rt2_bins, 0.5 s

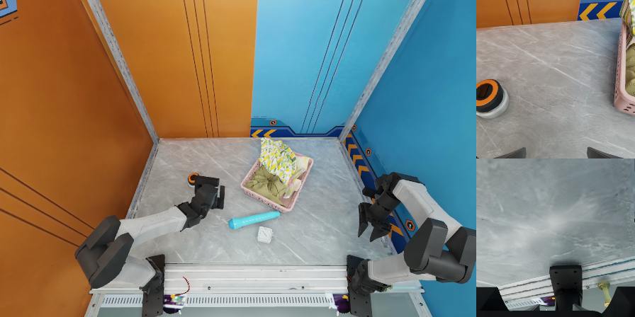R 141 -415 120, -23 15 -96, -39 -92 -5, 40. L 324 180 86, 83 -15 -54, -17 -98 1, 74. Camera -107 62 879, 64 1 -77, 0 -100 -1

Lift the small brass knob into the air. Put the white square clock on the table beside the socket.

0 103 111 125 129 143 126 116 99 95 131 126 133 123 0
